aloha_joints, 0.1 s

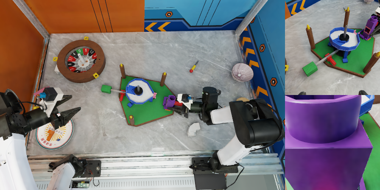R joints 5 107 25 40 -66 -38, 282 -128 47, 22 94 -27, 97 -23 0, 33. L joints 28 60 61 -74 62 69, 225 259 271, 54 -71 -45, -79 -61 2, 54. Camera 33 21 837, 36 -1 -93, -3 -100 0
[0.489, 1.046, 1.062, -1.292, 1.087, 1.212, 0.58, 0.084, 1.868, 0.432, 0.701, -1.156, -0.671, 0.35]

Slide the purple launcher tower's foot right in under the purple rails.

[0.489, 1.046, 1.062, -1.292, 1.087, 1.212, 0.58, 0.072, 1.880, 0.469, 0.663, -1.161, -0.690, 0.32]
